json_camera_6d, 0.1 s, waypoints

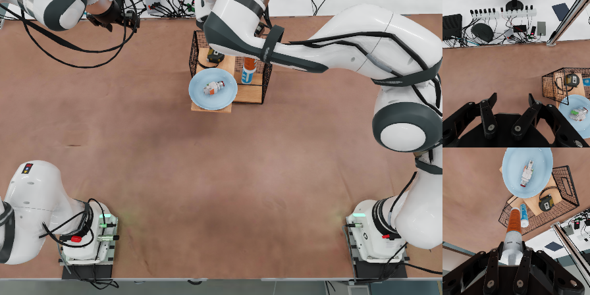R 92 -360 810, 39 -2 92, -71 -64 29, 47. L -324 -391 877, 4 1 100, 100 7 -4, 80. Camera 1038, -1 -35 -94
{"right": {"position": [0.092, -0.360, 0.810], "rotation": [-0.589, 0.764, 0.262, -0.709, -0.645, 0.287], "gripper": 0.047}, "left": {"position": [-0.324, -0.391, 0.877], "rotation": [0.069, -0.998, 0.004, 0.997, 0.069, -0.044], "gripper": 0.080}}

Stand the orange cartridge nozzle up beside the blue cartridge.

{"right": {"position": [0.095, -0.358, 0.845], "rotation": [-0.590, 0.763, 0.262, -0.706, -0.646, 0.290], "gripper": 0.008}, "left": {"position": [-0.324, -0.391, 0.877], "rotation": [0.068, -0.998, 0.007, 0.997, 0.068, -0.038], "gripper": 0.080}}
